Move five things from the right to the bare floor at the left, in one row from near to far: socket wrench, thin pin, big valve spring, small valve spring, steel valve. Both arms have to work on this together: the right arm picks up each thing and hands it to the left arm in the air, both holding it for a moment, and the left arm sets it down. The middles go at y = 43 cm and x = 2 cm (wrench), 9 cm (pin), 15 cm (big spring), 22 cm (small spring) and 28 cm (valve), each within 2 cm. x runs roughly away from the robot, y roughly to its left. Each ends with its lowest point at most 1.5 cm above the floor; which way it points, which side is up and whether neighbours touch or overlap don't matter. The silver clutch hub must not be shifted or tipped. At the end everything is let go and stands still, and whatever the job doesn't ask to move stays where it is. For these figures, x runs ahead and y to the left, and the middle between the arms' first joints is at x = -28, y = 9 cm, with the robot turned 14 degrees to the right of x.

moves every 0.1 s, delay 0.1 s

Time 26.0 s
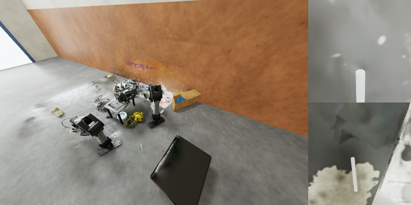C545 R493714473497599516533486593020 L341716355485599507493492599005

R498499502
hold
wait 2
R494509501496498500500 L501508499499500496495
R489519502493496499500 L501515499497500493495
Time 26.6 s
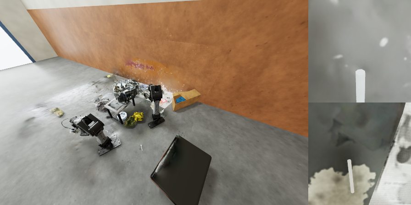C545 R493713474497599516532485593020 L341716354485599506492492599005

R491518500493496499500 L501513500498500494495
R494518498493497499500 L500510502498501495495
R497515500494498499500 L499508502498500495495
R497517499493499499500 L499510502498500495495
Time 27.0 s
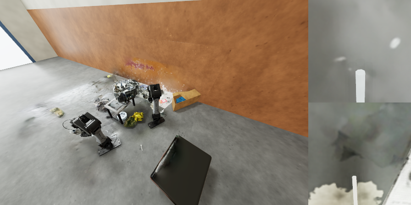C545 R490720475498600509529492595020 L341721354492600503491497600005

R498517497494499499500 L501509501498500495495
R499511497496499500500 L501505501499501497495
R499508498497499500500 L500504501499501498495
R499508499497500500500 L500504501500501498495
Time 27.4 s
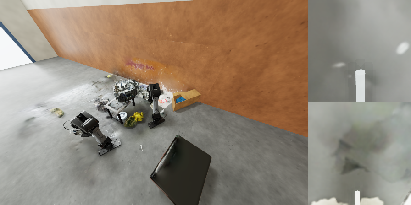C545 R490724475499600503528497596020 L341724354497600500491499600005

R499509498496500500500 L500505501499501497495
R499510498496500500500 L500505501499501497495
R499509498496499500500 L500505501
R499508498497499500500 L501504501499501498495
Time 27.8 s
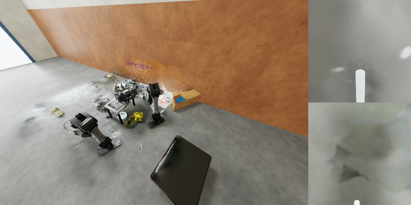C545 R490727475500600500528500596020 L341726354500600499490501600005

R499505497 L501502501
R500503497
R500503497 L501500501500501499523
R500503497 L501500501500501499523
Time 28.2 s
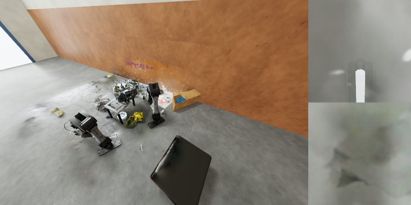C545 R490728475500600499528501596020 L341727354501600498490502600008

R500503497 L501500501500501499516
R500503497
R500503497
R500503497
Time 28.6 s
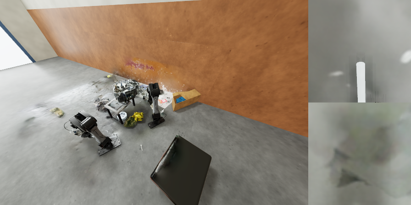C545 R490728475500600499527501596020 L340727354501600499490502600027

R500503497
R500503497
R500503497
R500503497
R500503497
R500503497
R500503497
R500503497
R500503497498501500480
R500503497498501500480
R500503496
R500503495
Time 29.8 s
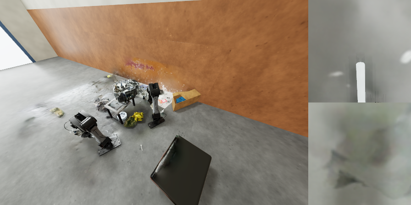C545 R489728475500600499527501596003 L340727354501600498491502600027

R500503495
R500503495
R500503495
R500503495
R500503495
R500503495
R500503495
R500503495
R500503495
R500503495
R500493495501500501498 L499487500503500506500
R500483496504500501498 L499474501506500512500
R500472493508502504498 L507460505511503515500
R499460491511504508498 L519457507514506514500
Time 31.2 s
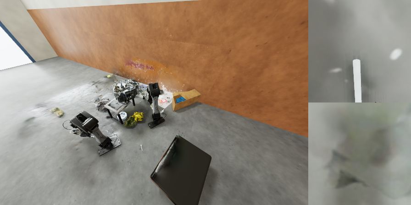C545 R489727475500600500527500596003 L339721355493600502491497600027

R498461487509507511498 L530467510516510507500
R497469484505509513498 L536475515516513503500
R500482483501510512498 L533485516513513499500
R500487480499511512498 L535486518514513499500
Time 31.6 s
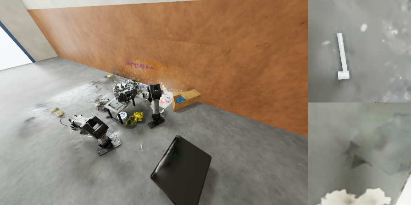C545 R488718472490599508531495595003 L345707357483597518500481598027

R499486479498512513498 L536484519515514499500
R498485481498511512498 L535485518514513499500
R497485482499511513498 L535483518515513500519
R496485480498511513498 L537483518515513500519
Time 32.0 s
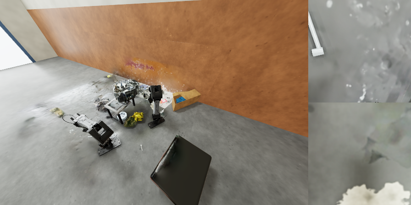C545 R487716467479598507539502592003 L354700362485593533512468594032

R497486480498511512498 L534484517514512501509
R495484480499511513498 L535483516515512501500
R494484477499512514498 L537483515515513500500
R494484479499511513498 L534485513514511500500
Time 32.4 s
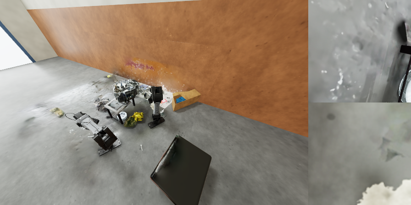C545 R486714462468595507546509589003 L363692367486586549526456586045

R492482478499511514498 L535484513514512499500
R490480476499512515498 L537482513515512499500
R491481477499511513498 L533484511514510498500
R485475474500511515498 L535480511515512498500
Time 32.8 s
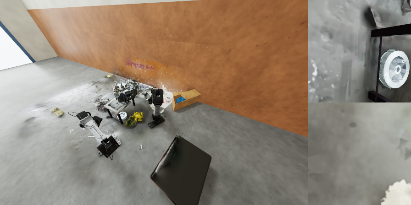C545 R484709456457590509551516584003 L373685371489577563539445574045

R480471469500511518498 L539477511517514498500
R475464463501510520498 L543473511518516499500
R471460462501509521498 L544469510519517499500
R471463462499506520498 L539471509518516498500
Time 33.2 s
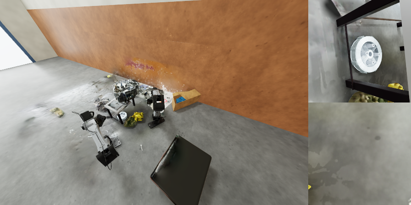C545 R478700447444581516555522581003 L385677374499566576551435557045

R474467464497505519498 L535473507517515497500
R479476469495504516498 L528477505514512497500
R481477468495503515498 L528479504513513496500
R481477465494501515498 L529480504513514496500
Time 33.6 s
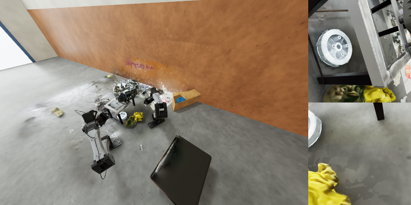C545 R470690438431570519552529580003 L395669377512553584559428537045

R483478468494501514498 L528482503512513497500
R484478467493500515498 L529487501512514496500
R484478466491499515498 L528491501511514496500
R486481470492498513498 L524497501508512495500
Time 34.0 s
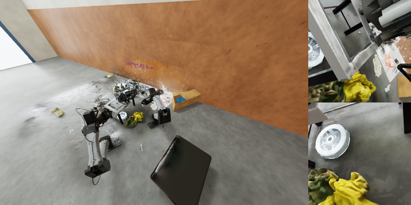C545 R464682429422560516545537581003 L403662378525539588564424516045

R486478470491497514498 L526500501508514495500
R485476468490495515498 L527500502510515495500
R489481473492496512498 L523503500508513496500
R489480471491495512498 L525504500508514496500
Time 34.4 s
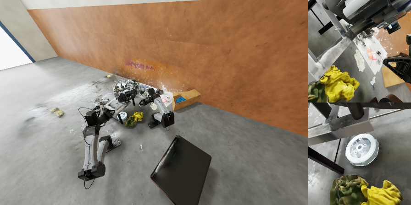C545 R459674420413549508533546582003 L411658379539527588564423496045

R488478470490494513498 L528503501510516497500
R492484475491496510498 L522505500507512497500
R492485474489495509498 L521508499507512497500
R490483473489493511498 L524506499511514498500
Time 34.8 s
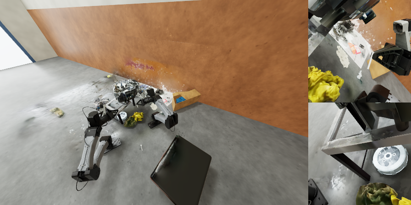C545 R454667412407537498519553582003 L418657380552516584561424477045

R488478469489491513498 L529507498514517498500
R488479468488490513498 L531509496514518498500
R488481468486490511498 L534511495512518499500
R489484471485491509498 L535511495509519499500
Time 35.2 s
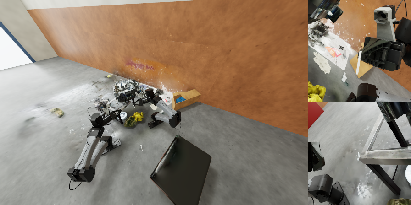C545 R449659404404523484500557582003 L425655381564501577556430455045

R494492483487497504498 L524513498504513500500
R495497489489499500498 L520516506496509502500
R494498493491500499498 L520513509493509502500
R492497493493499500498 L520508510493508502500
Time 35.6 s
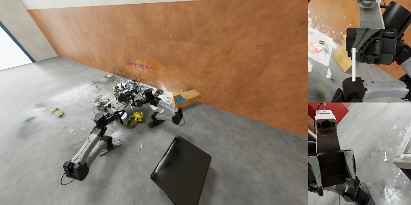C545 R445654394406512468483565574003 L435657381576497565546433442045

R492499496494500499498 L516498507496507501500
R496500499495502499498 L510490501501505500500
R496501501496502498498 L508489501502504500500
R496500501497502498498 L509491500501504500500
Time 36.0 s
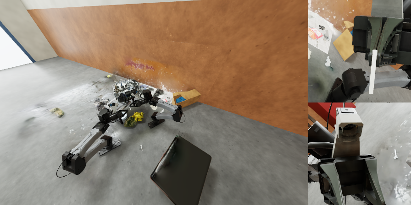C545 R443653391408511463480569570003 L440660385579505561545429446045

R495500500498501498498 L510491501501505500500
R496497500498501499498 L510492501501505500500
R497493500 L510492501501504500500
R497491499499501501498 L510491500501505500500
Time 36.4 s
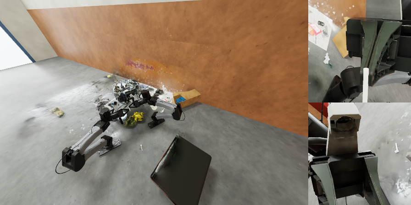C545 R441656390410515460482572567003 L442660387581508558544427448045

R499489500 L507490499502503500500
R500488502500503502498 L504491497503503499500
R502487503501503503498 L503492496504502499500
R502487503501504504498 L503493496504502499500
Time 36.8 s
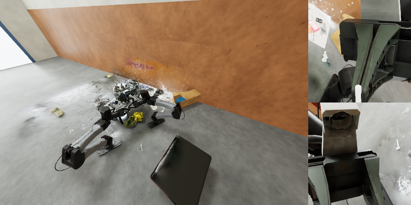C545 R440656389410516458482573566003 L444659387582509557544427448045

R502489503501504503498 L502493496503502499500
R502489503501504503498 L502493496503502499500
R503489502501503503498 L502495496503502500500
R503492501 L502496497
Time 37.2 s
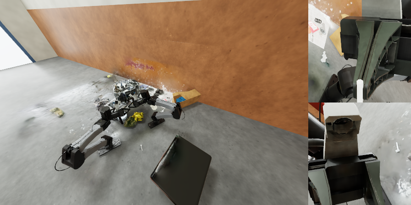C545 R440655390410515460482572567003 L444659387582508556543427447045

R501497501 L501497498
L501498499
hold
hold
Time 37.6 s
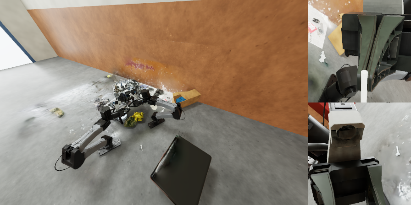C545 R440653390409514461482572568003 L444658387583508555543428446045

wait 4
L499498501
L499495502
L499496502
L499499501
L498503501
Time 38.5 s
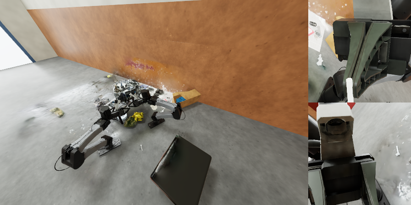C545 R440653390409514461482572567003 L445656386583506555542429444045

L498503501
L498503501
L498503501
L499503501
L499503501
L499502501
L499502500
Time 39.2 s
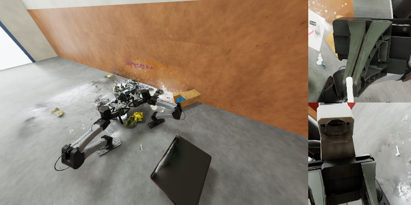C545 R440653390409514461482572567003 L445656386584506555542429444045

hold
hold
hold
hold
L500501501499499500460
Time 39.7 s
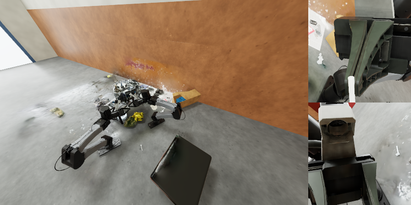C545 R440653390409514461482572567003 L444656386583507555542428444045

L500501501499499500460
L500501501500499499476
hold
hold
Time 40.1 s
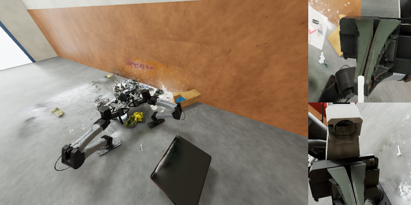C545 R440653390409513461482572567003 L444657387583508555543428446003

R500502501
R500502501
R499502500
R499502500
R499502501
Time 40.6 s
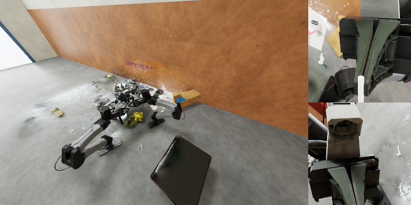C545 R440653390409513461482572567003 L444657387583507555542428445003

R499502501
R499502500
R499502500
R500502501
R500502501
R500502500
R500502500
R500502501
R500502500
R500502500
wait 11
R500501499500500500539
R500501499500500500539
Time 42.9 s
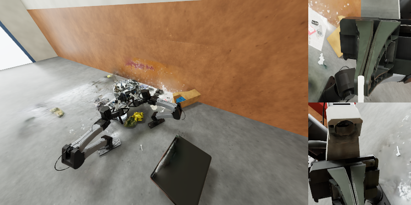C545 R440653390409514461482572567010 L444657387583507556542428446003

R500499500500500500522
R501497500
R511497507503504504500 L491499495503497500498
R520496513505509508500 L483498490506495499498
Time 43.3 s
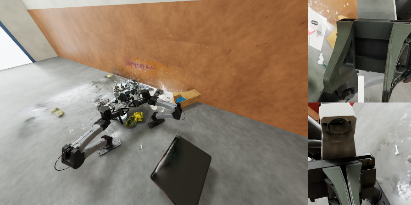C545 R440654390409515462484572567040 L444657387583506555542428445003

R524505522509512504500 L474499488505491499498
R523512525511512497500 L468502491501487500498
R519517528511509491500 L467504495494486501498
R518510527513507491500 L468503497491486502498
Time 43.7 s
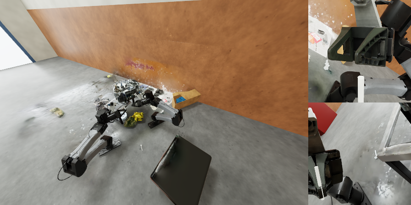C545 R447658398404518477496570571040 L438656383578502562546430445003

R517500526515504493500 L469499498490486502498
R516499527516503493500 L470486494494487502498
R516499529517503494500 L470483491495487503498
R516499530518503494500 L471486490496487504498
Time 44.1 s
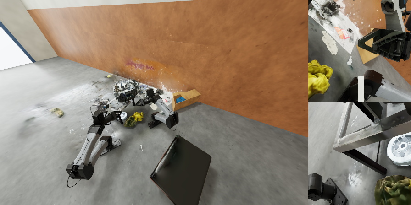C545 R455668410408539493523566572040 L425662382563519575556422472003

R516500531519503493500 L472488490498487505498
R517501532519503492500 L472489490498487505498
R518503533519503490500 L473492491498487505498
R520505534518503488500 L474493492498488506498
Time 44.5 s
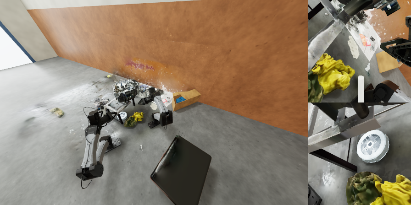C545 R461673420414550505537556574040 L414664380547530583561421494003

R522506535517502487500 L475496493497489506498
R524507535516501486500 L475498496496489506498
R525507535515500485500 L475501499495489505498
R526506535514499485500 L474504500494489504498
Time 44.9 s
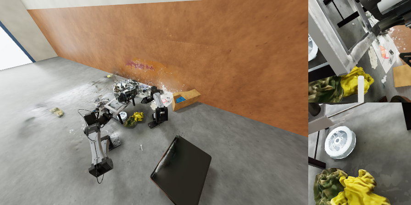C545 R468678431423562514548543576040 L404667379531540586563423513003

R527506535512499485500 L473507500492489504498
R528506534511498484500 L472509500491489504498
R529506533510497484500 L471509499491489504498
R530506533509497485500 L469510499491488504498
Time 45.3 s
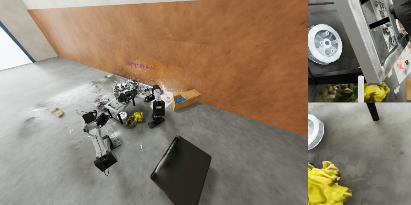C545 R477683442434573518555530578040 L395673379520550584559425531003

R531504533508497485500 L469510498490489503498
R531505533507496485500 L469512497489489502498
R532505533507496485500 L469512497488490502498
R533505533507495485500 L469512496488490503498
